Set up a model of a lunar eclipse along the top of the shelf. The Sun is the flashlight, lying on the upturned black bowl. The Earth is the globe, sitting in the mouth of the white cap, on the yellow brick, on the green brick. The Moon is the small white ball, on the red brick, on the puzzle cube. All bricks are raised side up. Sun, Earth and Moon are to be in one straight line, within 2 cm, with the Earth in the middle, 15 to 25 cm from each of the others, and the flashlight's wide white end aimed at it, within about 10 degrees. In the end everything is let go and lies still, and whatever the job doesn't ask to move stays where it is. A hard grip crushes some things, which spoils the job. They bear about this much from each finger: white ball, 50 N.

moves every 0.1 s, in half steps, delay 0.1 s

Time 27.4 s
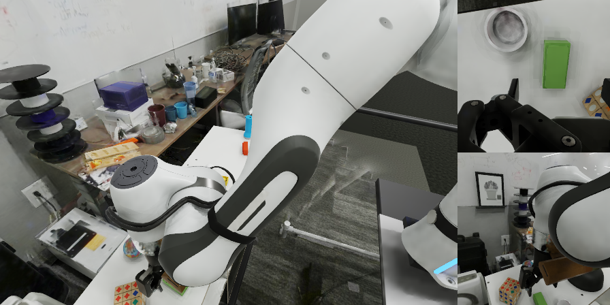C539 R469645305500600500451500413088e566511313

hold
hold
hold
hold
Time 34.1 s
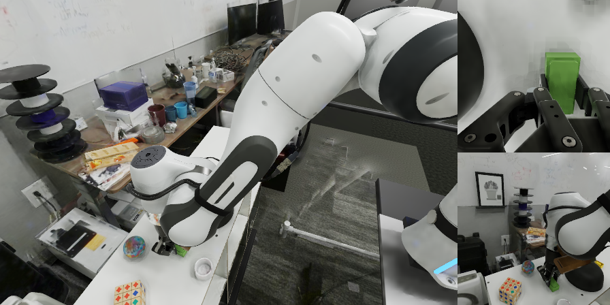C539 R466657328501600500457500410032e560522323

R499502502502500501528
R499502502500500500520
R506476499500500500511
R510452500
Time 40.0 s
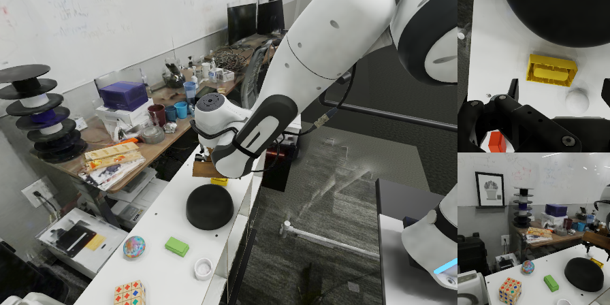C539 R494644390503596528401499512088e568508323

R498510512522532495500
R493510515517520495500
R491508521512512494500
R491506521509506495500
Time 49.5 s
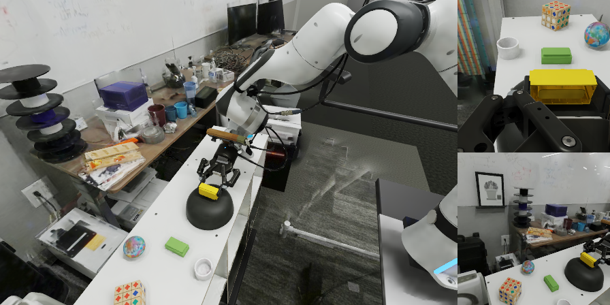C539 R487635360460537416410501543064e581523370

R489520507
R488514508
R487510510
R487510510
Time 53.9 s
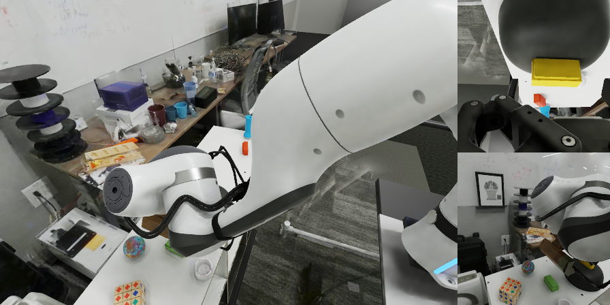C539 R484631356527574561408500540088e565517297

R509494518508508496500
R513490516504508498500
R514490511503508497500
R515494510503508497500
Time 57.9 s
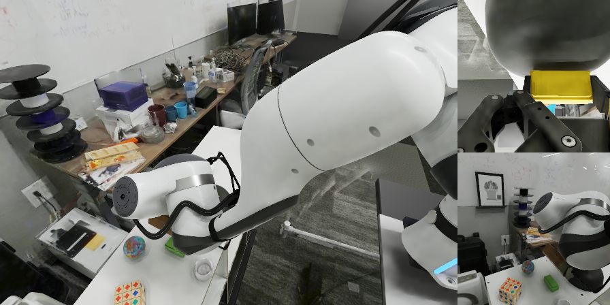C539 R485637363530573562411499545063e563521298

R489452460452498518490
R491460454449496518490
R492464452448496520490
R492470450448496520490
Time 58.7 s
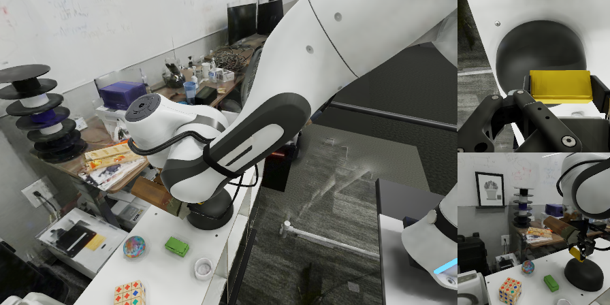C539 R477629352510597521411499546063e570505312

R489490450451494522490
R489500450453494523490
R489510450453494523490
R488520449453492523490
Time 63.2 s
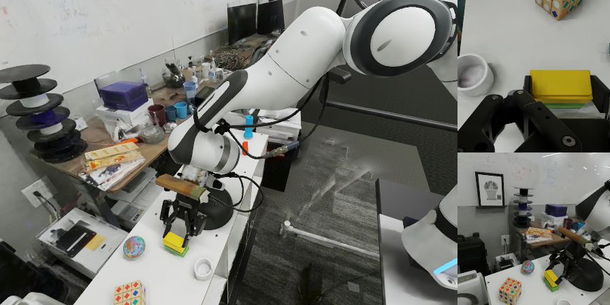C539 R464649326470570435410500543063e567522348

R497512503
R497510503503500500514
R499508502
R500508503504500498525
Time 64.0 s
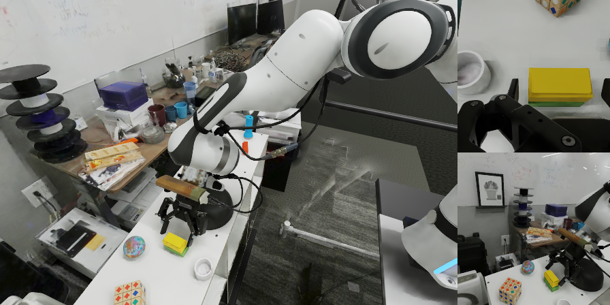C539 R464650327469570436410500544088e567522348

R544424544
R558414552503502490500
R568412556502504481500
R573416559503506474500
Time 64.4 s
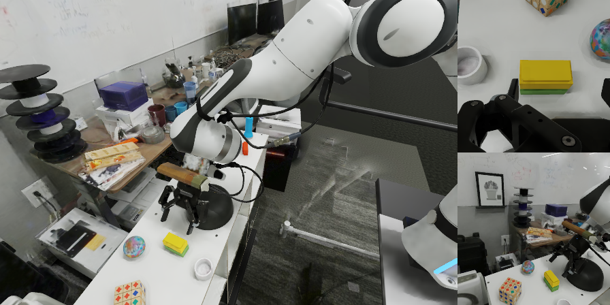C539 R465641336467572438411498546088e570516349

R573422559505510468500
R574432561507512467500
R575438563508514465500
R575450566507516462500
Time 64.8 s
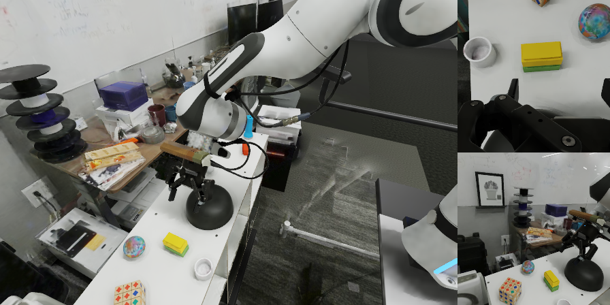C539 R470632347472577442414507551088e574509348

R575458569509518461500
R574470571510518462500
R573478572510520462500
R570484572510520462500
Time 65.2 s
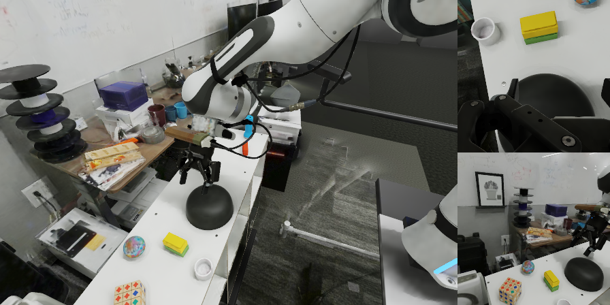C539 R477628359479583449421516559088e577505347

R566486574510520462500
R562486576512522463500
R558486578513522464500
R558486578513522464500
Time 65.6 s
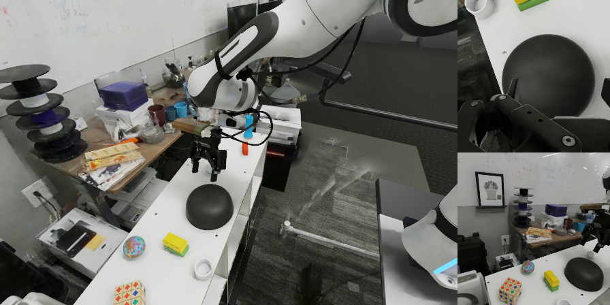C539 R484629370485588455429523567088e578504347

R557486579513522464500
R555490581512524466500
R554494583514524467500
R554502583515524469500
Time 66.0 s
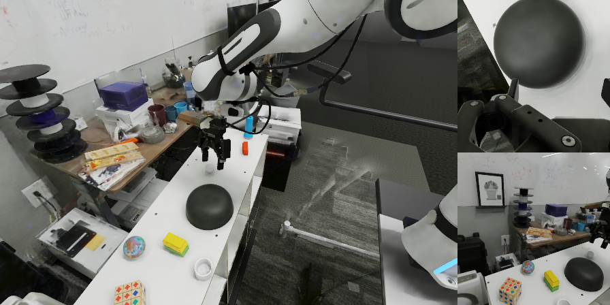C539 R491627385494593463442527577088e578505348

R553510584517524467500
R551516583517526467500
R548518583518526468500
R548522583518526471500
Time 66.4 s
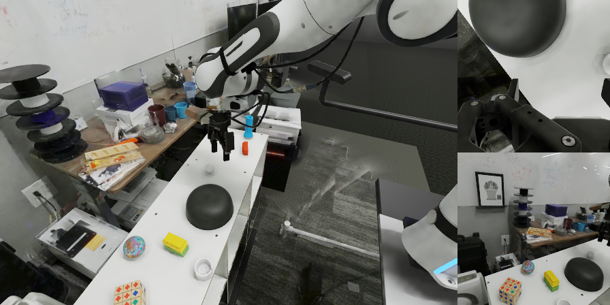C539 R496629396500595470453526584088e577506349

R548524583518526471500
R548526583518526471500
R548526583518524471500
R547526585520524472500
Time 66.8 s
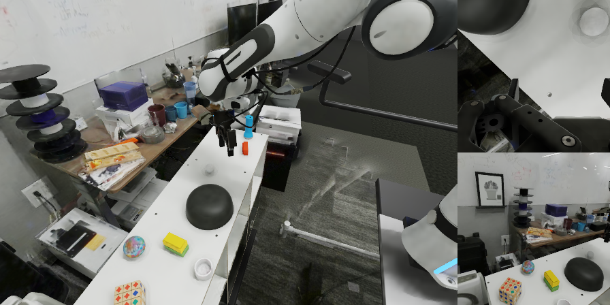C539 R503634410507598479467522592088e574511351

R547526585520526472500
R549526586520526472500
R549526586520526472500
R549526586520526472500
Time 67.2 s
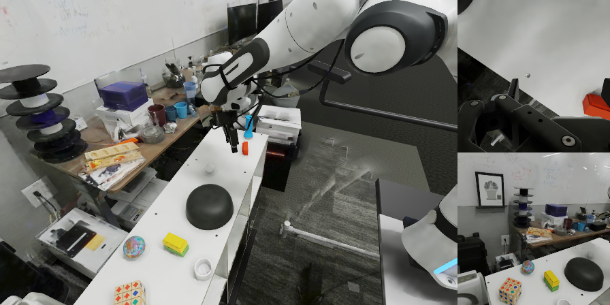C539 R508638422515598487480516597088e571517353

R546524583520526472500
R536516563516520477500
R533512558514518480500
R531510551512516482500
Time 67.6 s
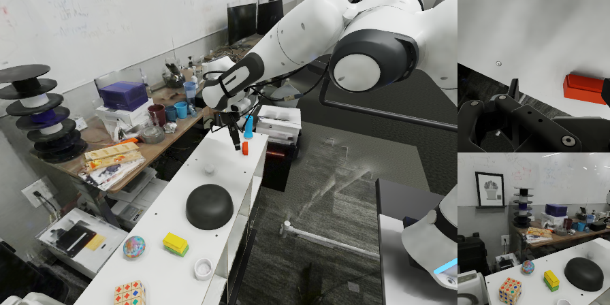C539 R513643432522597493490509599088e569524355

R532506549512516482500
R532504546511516483500
R531504541510514485500
R528502536509512486500
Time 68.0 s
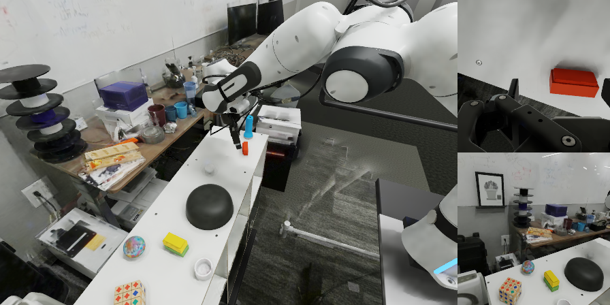C539 R514644437526597497495505600088e568528356

R526500531506512487500
R526498529506512487500
R526496529504512488500
R527496530506510489500
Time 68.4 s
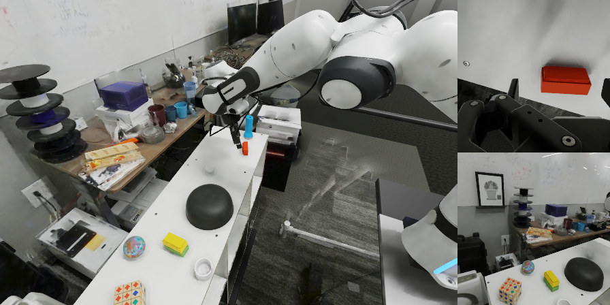C539 R516646440529596498498502600088e567532357

R525496526506510489500
R523494519503508490500
R521492512502508491500
R520490511502506491500
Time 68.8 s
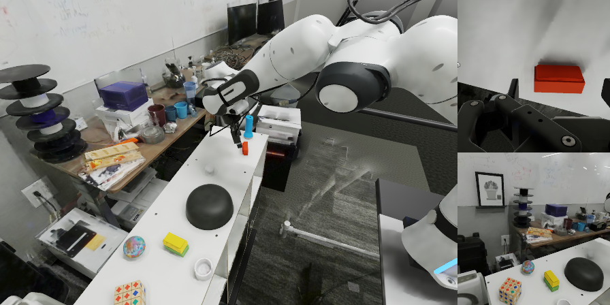C539 R516647442530596499499501600088e567534358

R521490509502506491500
R522488510502506491500
R518492510502506494500
R511494506
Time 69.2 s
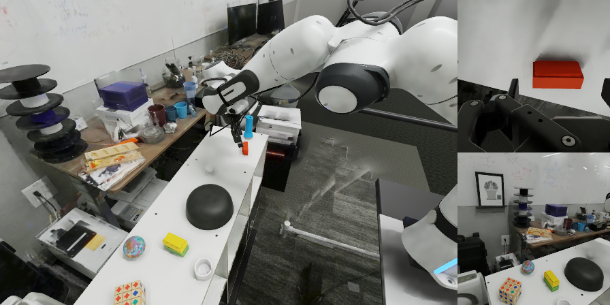C539 R518646443532595499501500600088e567534359

R506498502
hold
hold
hold
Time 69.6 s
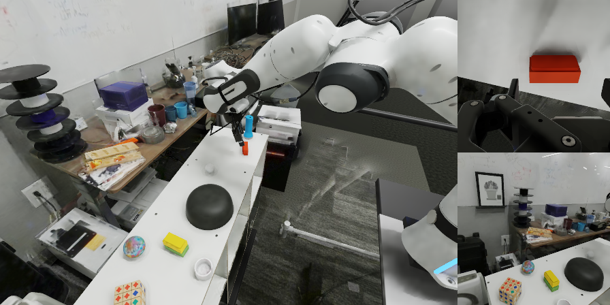C539 R519645444533594499503500600088e568535359

hold
R503522497
R505544497
R510560498
R508568499
R503560503
R499548502501500506500
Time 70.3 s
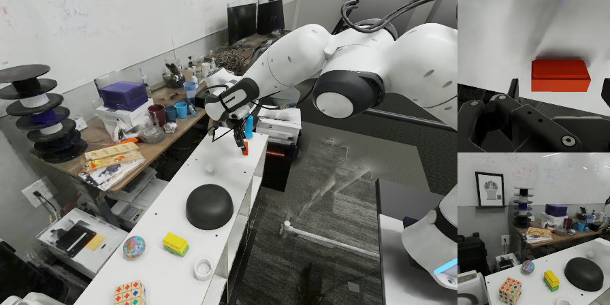C539 R522654443536593499502500600088e567538359

R493530502499500507500
R489514504500500510500
R486506504500500510500
R486504501500502510500
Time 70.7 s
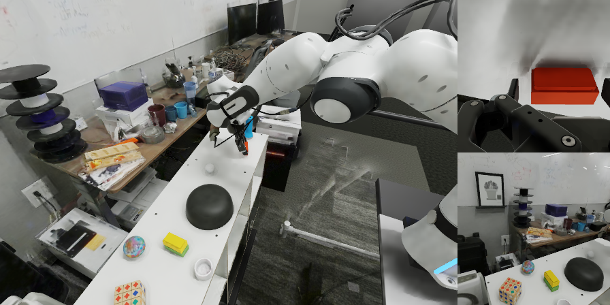C539 R523657443536593500502499600088e566540360

R487504500498502509500
R487504500498502509500
R488504498498502509484
R491502498498502506484
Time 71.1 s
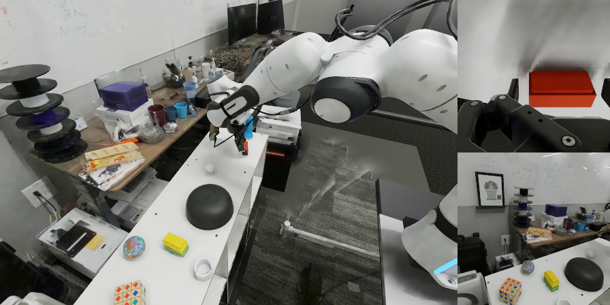C539 R522657444535594500502499600087e567540360

R495500496497500503478
R498498496499500502488
R498498496499498502477
R500498497500498500484
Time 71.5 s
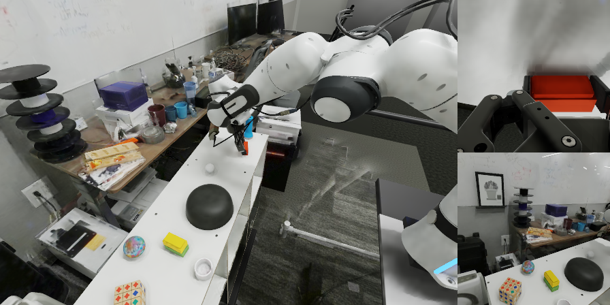C539 R522658444533594499503500600064e567540360

R501474493497498500485
R500450490497496500485
R489440466491492505490
R482436439484488507490
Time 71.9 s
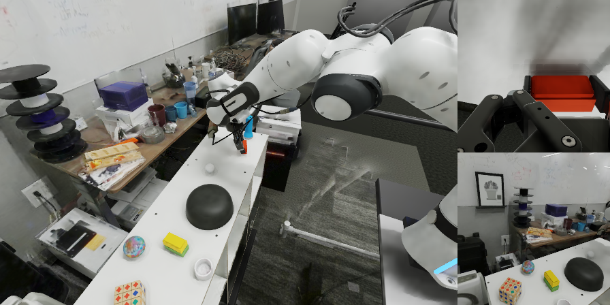C539 R519654444530595500502500600064e567537360

R480446414478484508490
R478454400474482507490
R479462396472480509490
R481466397472480509490
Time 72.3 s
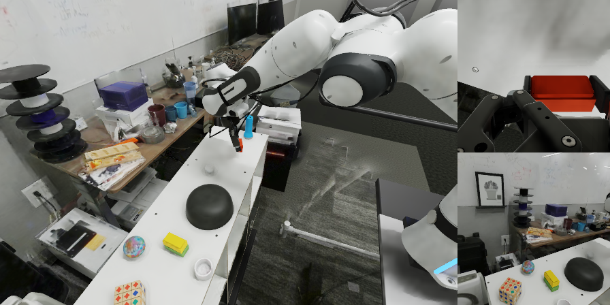C539 R513648435525597494495508600064e568531358

R484468399474480510490
R484466402474480510490
R484466402474480510490
R484466402474478510490
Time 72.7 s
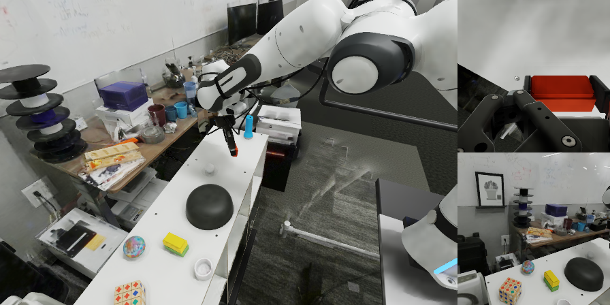C539 R506643420518597483483520596064e569524355

R484466402474478510490
R483466404474480510490
R485468405474480510490
R485468408474480510490
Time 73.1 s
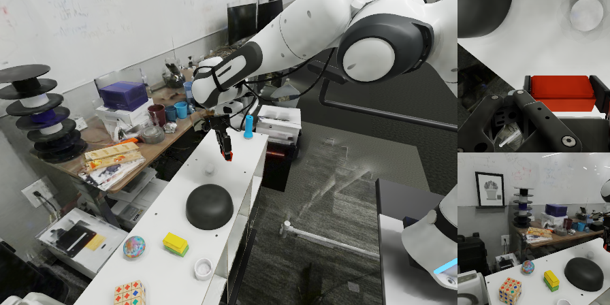C539 R499638406513595473471530591064e570519353

R485470408474480510490
R485470411474480510490
R484470412474480510490
R484470415474480510490
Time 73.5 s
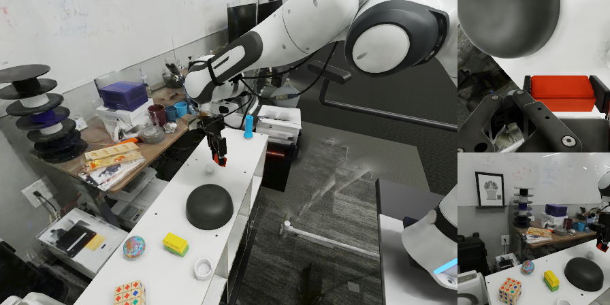C539 R493633393510592463459537583064e571517352

R484472415474480510490
R481476415476482511490
R480480417474482513490
R478482415474482513490
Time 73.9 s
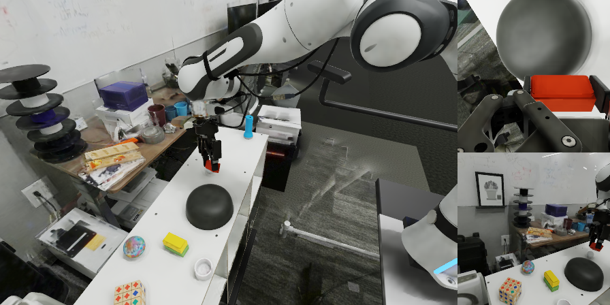C539 R487629381507589454450543575064e571516351

R480486417476482514490
R479490418479482514490
R477494417479482514490
R477496417479484514490
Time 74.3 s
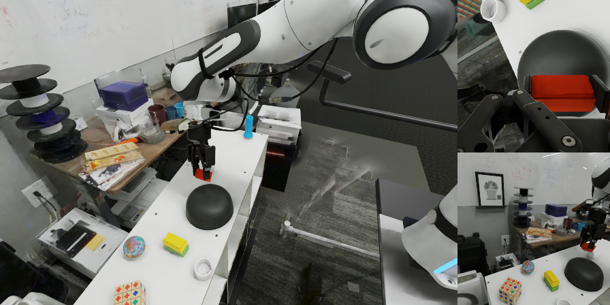C539 R480626366503583444438545565064e571515350

R477502417477484515490
R479508418479484516490
R478514420479486516490
R476518421480486518490
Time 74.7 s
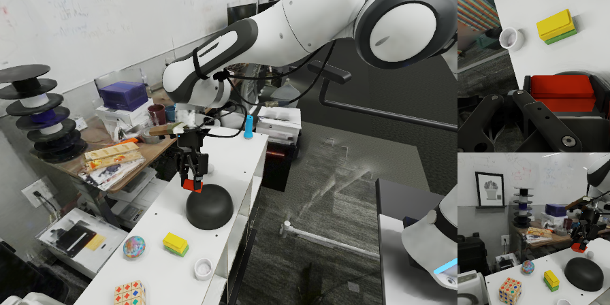C539 R474624352499577436429545554064e570516349

R472522423480486518490
R469524424482488519490
R467524424482488519490
R464524424484490520490
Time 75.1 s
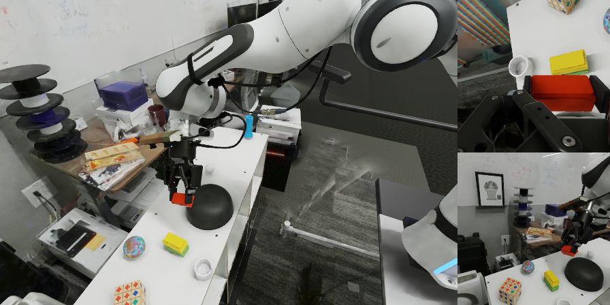C539 R469623340497571429422542546064e569517348

R461524424484490520490
R460524426484490520490
R458524428485490521490
R456526428485490521490
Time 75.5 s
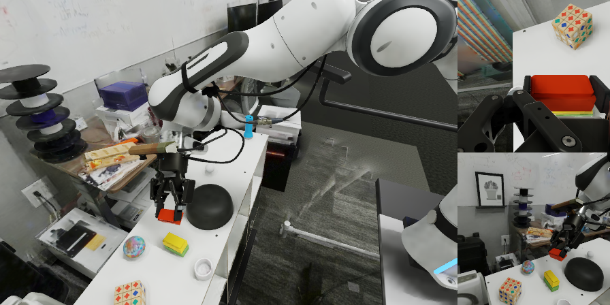C539 R463623326493563423415536537064e567520347

R454528427484490523490
R452532425484492523490
R451540427483492525490
R451546427483492527490
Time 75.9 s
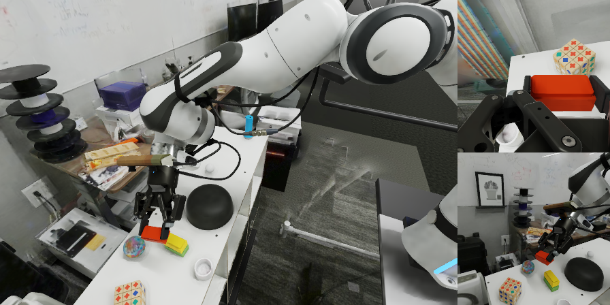C539 R457622313490555417409528530064e565524346

R451552427482490529490
R454556429483492527490
R465552451486494520490
R469554459489496517490
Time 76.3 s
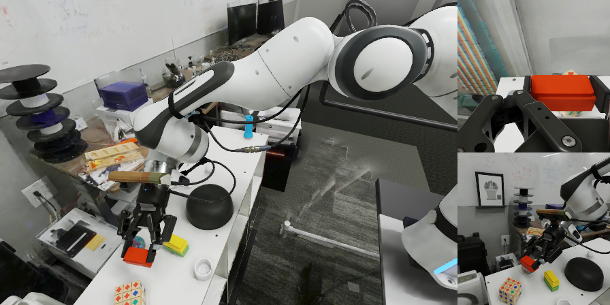C539 R451625300486544411404515522064e562533346

R471552466492496516490
R472552467492496516490
R476550470493496515490
R482546478495498509490
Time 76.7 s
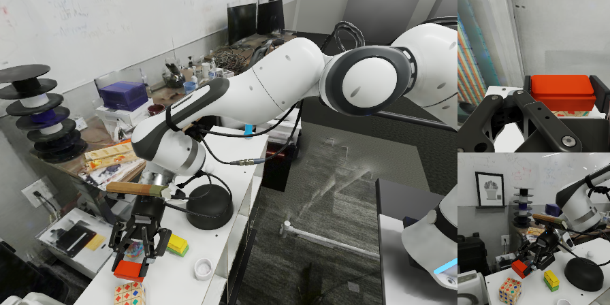C539 R448628296485539409402508520064e560539345

R484546482497498507490
R487542484498498506490
R488542483498498506490
R491542482496498505490
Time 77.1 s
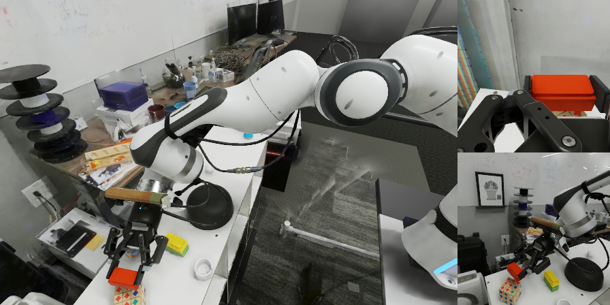C539 R445630293483535408402503519064e559545345

R492542481496498505490
R494542482496498505490
R496540486
R500536490
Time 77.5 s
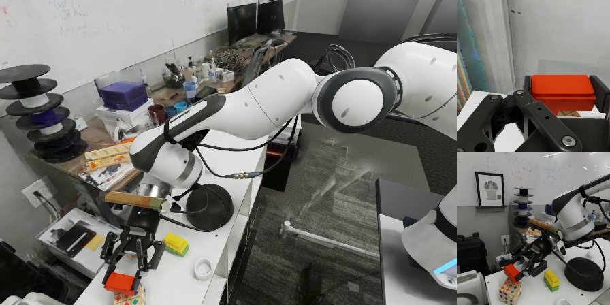C539 R444631291482533407402500519064e558547344

R501534493
R504532495
R504530495
R505530494
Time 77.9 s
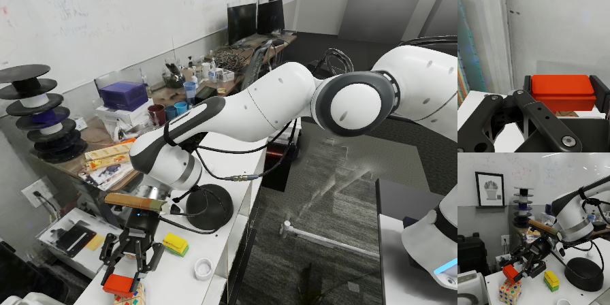C539 R443632291482532407402499519064e558549344

R507528495
R505522497
R504512501
R503502503
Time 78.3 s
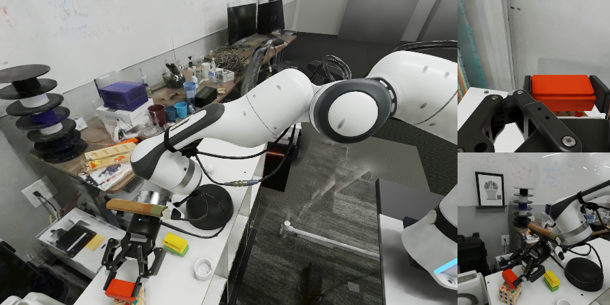C539 R444636290482532407402500519064e558552343

R502496504
R500494503
R502496501
hold
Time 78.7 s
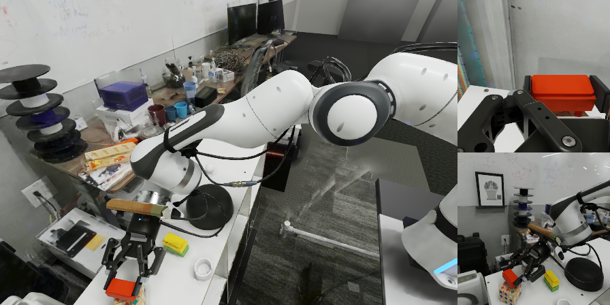C539 R444636290483532407402500518064e557552342

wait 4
R501508498
R497518497
R497526497
R495532496
R493530499
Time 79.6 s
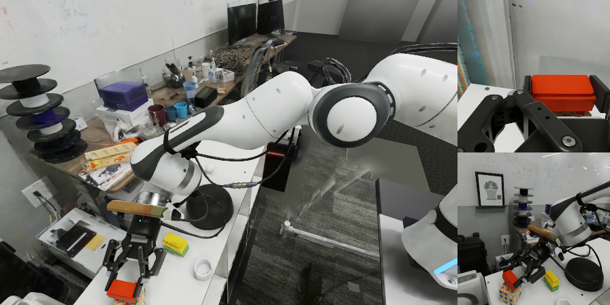C539 R444638290483533407402500518064e557554342

R492524501
R492516501
R493510502
R493506502
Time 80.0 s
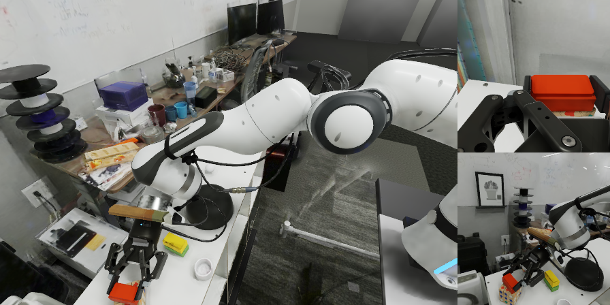C539 R444640289483533407402500518064e557556341

R493504502
R494504501
R496506502
R496506502500500500514
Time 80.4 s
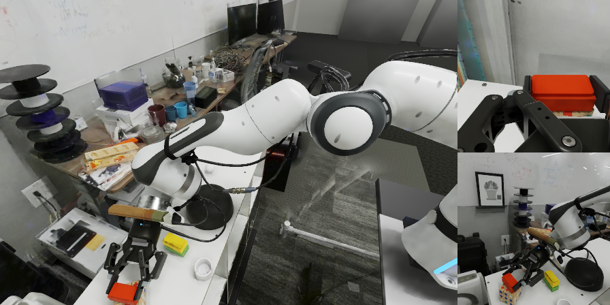C539 R444640290483533407402500518064e557557341

R497506500
R499504502500500500525
R500504500501500498516
R509488520501500498508
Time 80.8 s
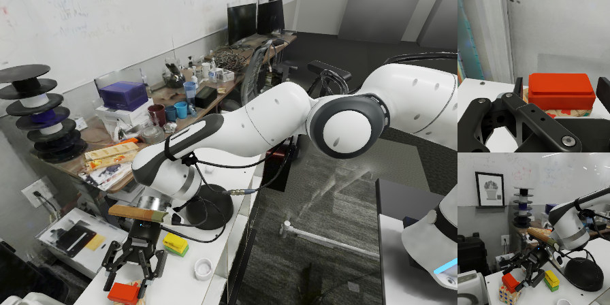C539 R443641290483532407402500518084e557558341

R517472539
R528456561503498500483
R538444577504498501483
R549440586512494504485
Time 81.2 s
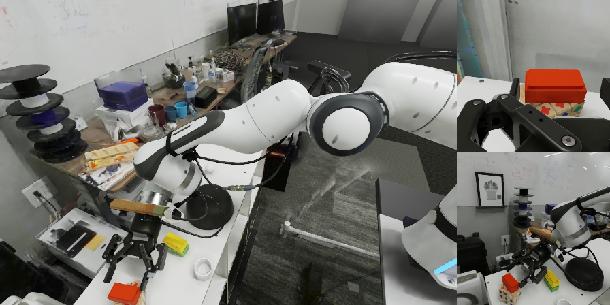C539 R443639294482532407402499519080e558556343

R557442585521490509495
R561448583529486516500
R565452581533482519500
R568460581536480522500
